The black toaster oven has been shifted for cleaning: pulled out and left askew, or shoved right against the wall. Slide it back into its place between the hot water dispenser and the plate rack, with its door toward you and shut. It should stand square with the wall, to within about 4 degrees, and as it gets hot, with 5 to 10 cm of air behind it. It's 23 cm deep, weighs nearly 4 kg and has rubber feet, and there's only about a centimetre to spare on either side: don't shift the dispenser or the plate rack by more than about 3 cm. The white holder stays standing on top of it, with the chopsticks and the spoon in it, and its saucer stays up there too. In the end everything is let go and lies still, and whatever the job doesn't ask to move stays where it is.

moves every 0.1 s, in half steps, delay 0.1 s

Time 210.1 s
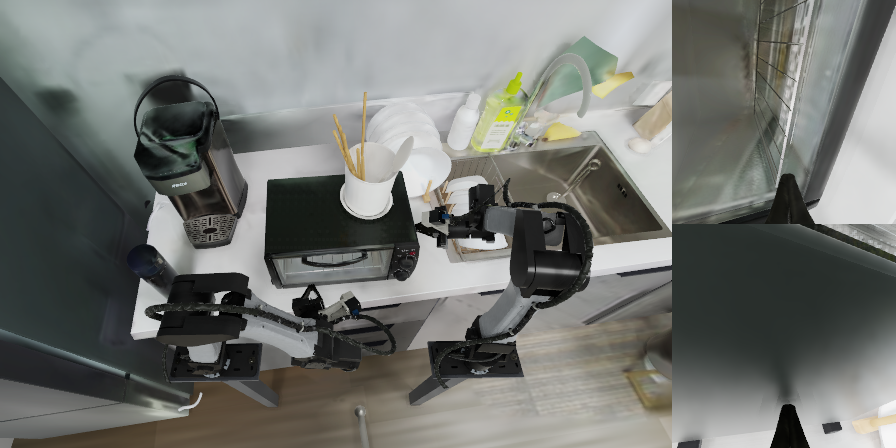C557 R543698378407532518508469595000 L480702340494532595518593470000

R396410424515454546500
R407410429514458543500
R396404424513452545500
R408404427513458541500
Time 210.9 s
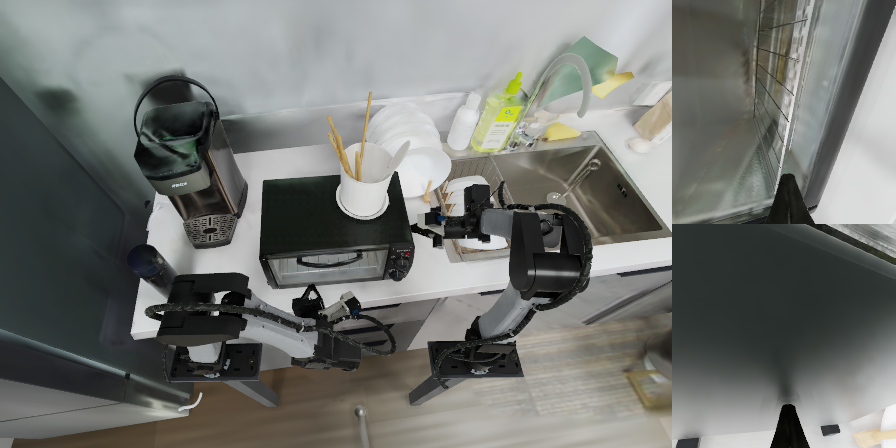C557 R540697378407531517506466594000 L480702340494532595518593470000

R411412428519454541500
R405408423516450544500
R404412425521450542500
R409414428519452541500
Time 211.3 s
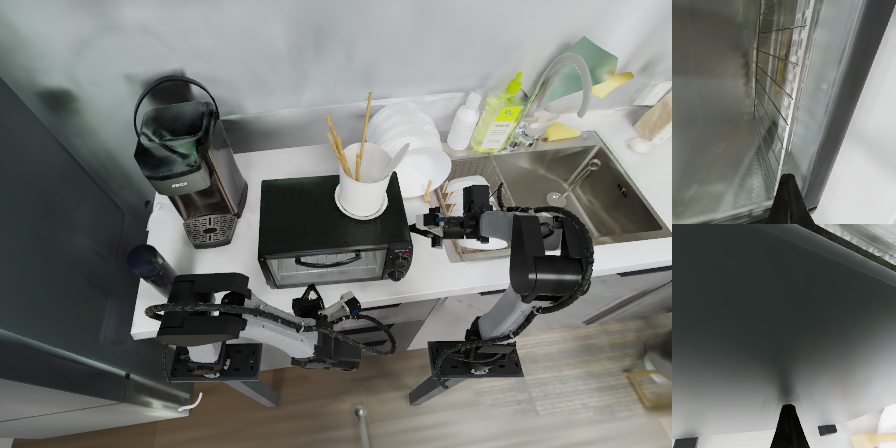C557 R539697378407531518505463593000 L480702340494532595518593470000

R408420425522452540500
R409424423523450538500
R407428424526450535500
R407428422522448534500
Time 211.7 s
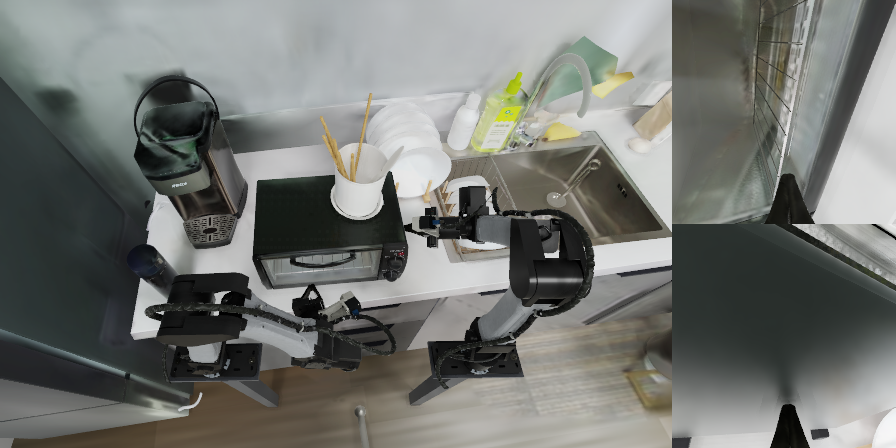C557 R536696377406529518504458591000 L480702340494532595518593470000

R396418417526444535500
R402416424531446533500
R391408420530442535500
R405410428529448534500
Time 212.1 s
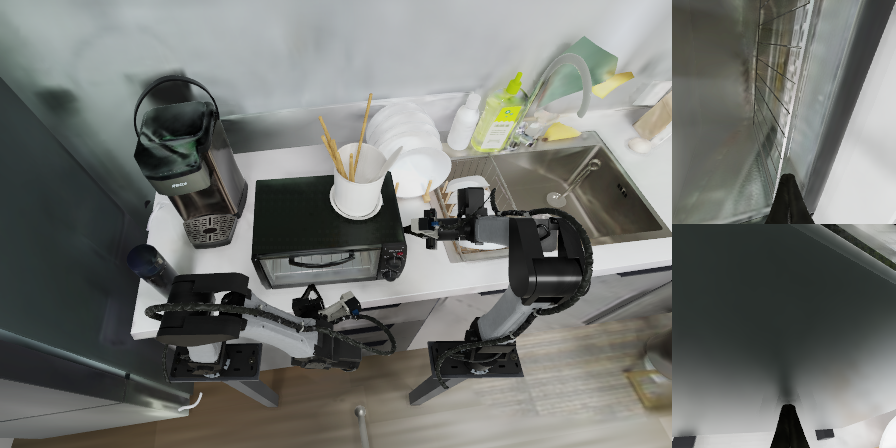C557 R535697377406529517502457590000 L480702340494532595518593470000

R414416427525450533500
R422422429525452533500
R414420423527448534500
R416418428532452532500
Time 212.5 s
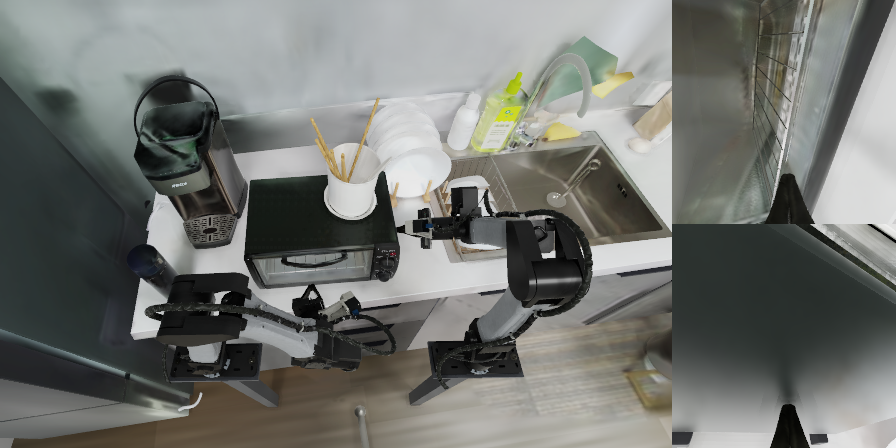C557 R532696376405529515500453588000 L480702340494532595518593470000

R418420429528452532500
R423422431524452530500
R419416425523450532500
R425416432524452530500
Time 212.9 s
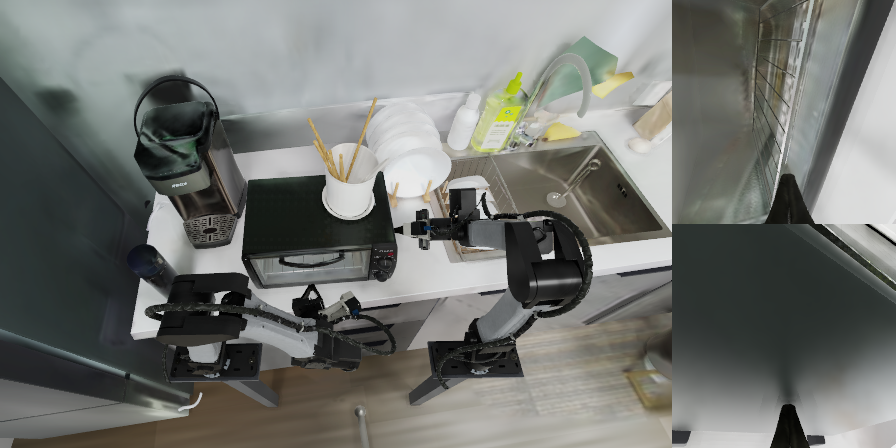C557 R530696376405528515499451587000 L480702340494532595518593470000

R500500500500500500500
R500500500
R497496497
R495496496
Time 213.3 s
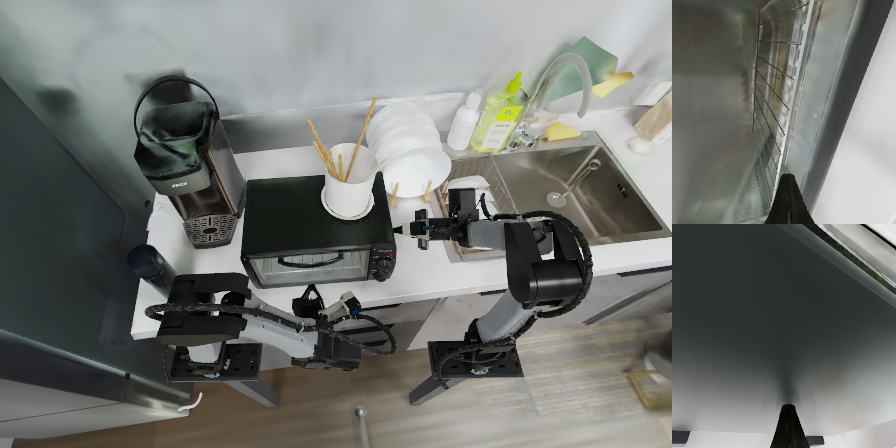C557 R530696376405528515499450587000 L480702340494532595518593470000

R495496496
R495496496
R495494498
R495494498
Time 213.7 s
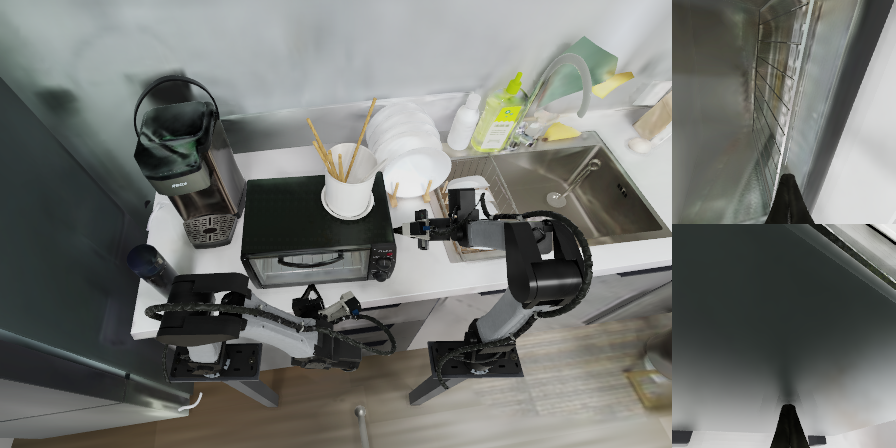C557 R530696375405528514499451587000 L480702340494532595518593470000

R496494498
R496494498
R496494498
R496494498
R496494498
R496496498
R496494498
R496494498
R512492483497502492500 L494502499501498494500
R524490469492504483500 L490502498501496487500
R539490421481506463500 L481506498501492472500
R551498385467510446500 L475506498501488459500
R549524353456512431500 L472506494501486448500
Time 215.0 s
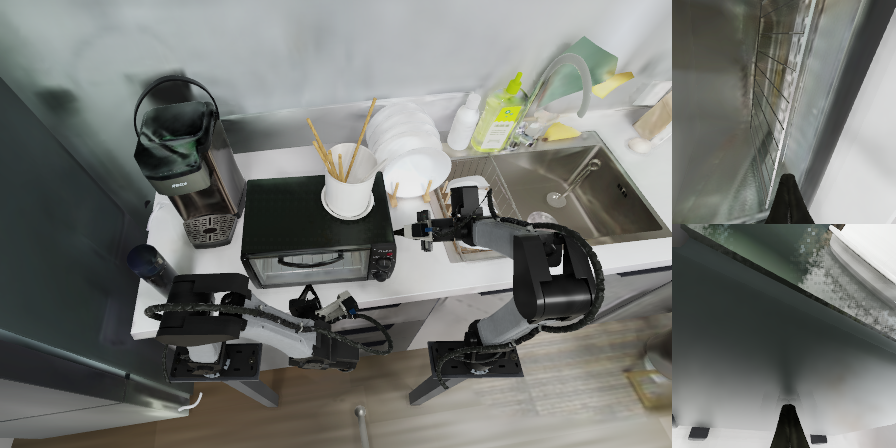C557 R531691370407534513494452587000 L478702340493532595524593471000

R540548334447514422500 L475506493502486442500
R513576342448530425500 L477508492501486439500
R497596357452552426500 L475510493501486437500
R470590395453576458500 L475510491502486435500
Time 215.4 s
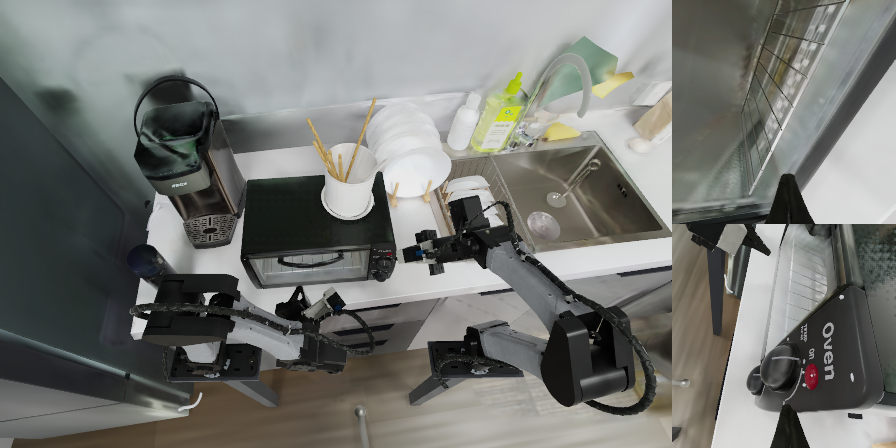C557 R530690346421561509482463591000 L472703339495532595546585474000

R467572466465604480500 L475512491502488435500
R467546531475628502500 L475510491502488435500
R459526558485636520500 L475508493502488435500
R461514570491636531500 L478506495503488434500
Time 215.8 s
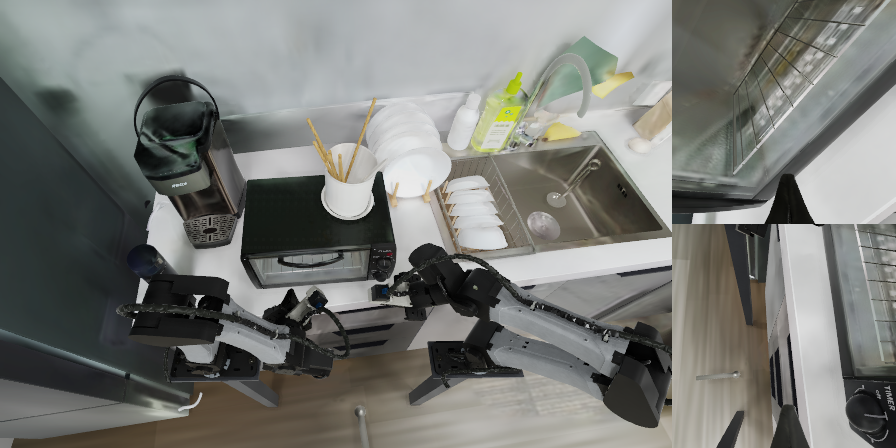C557 R521700328434574513501483599000 L466705338498532595568570478000

R466506577496636540500 L477506497502488435500
R478504580502634545500 L478506499502486435500
R488502578511630549500 L479504502501486437500
R498496574524624554500 L483504504501484437500
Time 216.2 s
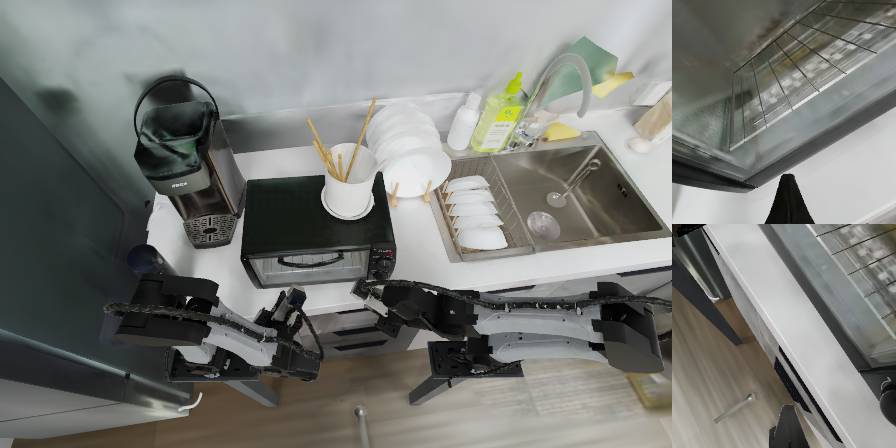C557 R513707328442572539548491587000 L461707337501532595586548483000

R506490570533620558500 L482504505501482439500
R511480564546610568500 L486504507498480440500
R514470558557602575500 L485504509497478442500
R504462570562584567500 L487504510497478446500
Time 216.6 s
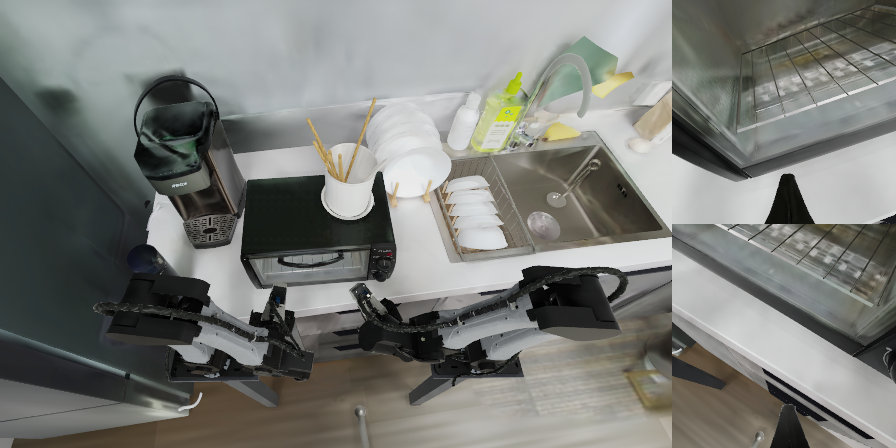C557 R510713330455558568581493559000 L458708338502532595597522491000

R498460580565568557500 L487506510497478453500
R494450583552550540500 L490506507496484465500
R494446578539536526500 L493506506496488474500
R504440561526528520500 L497504503496492483500
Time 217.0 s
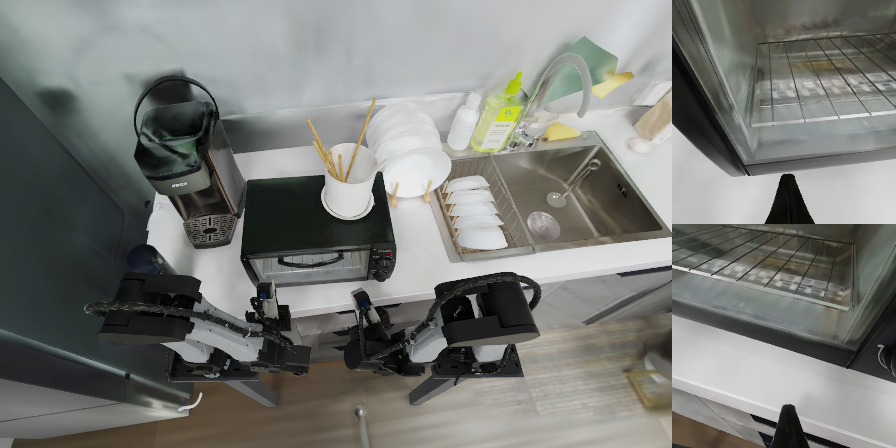C557 R507716337465534587592495539000 L456708339500533595600501500000

R514454543520522513500 L497506501498494490500
R524470530517520505500 L497506501498496495500
R531480529514520502500 L498506499
R534484528514520502500 L498506499
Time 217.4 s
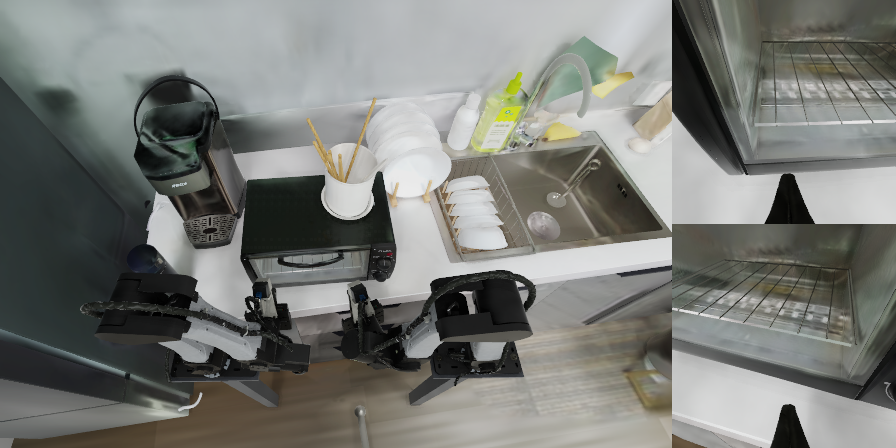C557 R503711340464528589593500537000 L456708340500533594600495502000

R535486529513520501500 L498506499
R533488523511518500500 L498504499
R530492517509514500500
R519494511507510499500
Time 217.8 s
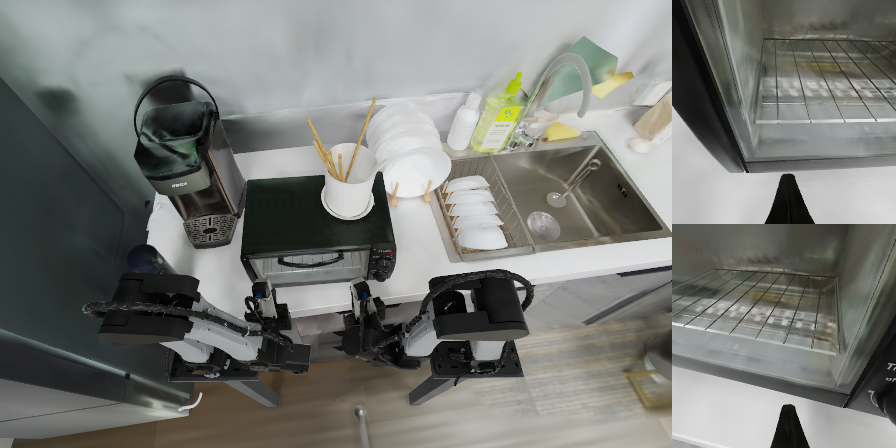C557 R505709342469524592595500532000 L456708340499534594600494503000

R511496505504506500500
R505500502
hold
hold
